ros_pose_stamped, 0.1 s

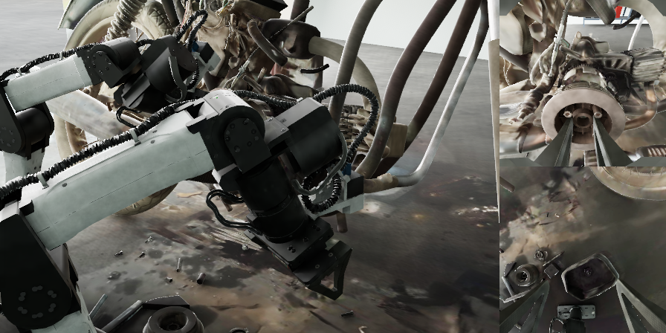R 274 -337 302, 47 -1 -88, -2 -100 0, 94. L 358 59 395, 89 22 -40, 25 -97 0, 28. Camera -110 -797 694, 50 78 -38, 84 -54 0
right_pose: {position: {x: 0.2744, y: -0.3374, z: 0.3021}, orientation: {x: 0.971, y: -0.012, z: 0.240, w: 0.002}}
right_gripper: {position: 0.0940}
left_pose: {position: {x: 0.3575, y: 0.0593, z: 0.3948}, orientation: {x: -0.831, y: -0.105, z: -0.542, w: 0.066}}
left_gripper: {position: 0.0285}

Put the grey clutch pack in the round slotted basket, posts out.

right_pose: {position: {x: 0.2743, y: -0.3371, z: 0.3022}, orientation: {x: 0.971, y: -0.011, z: 0.240, w: 0.002}}
left_pose: {position: {x: 0.3765, y: 0.0576, z: 0.3830}, orientation: {x: -0.822, y: -0.106, z: -0.553, w: 0.087}}
left_gripper: {position: 0.0000}
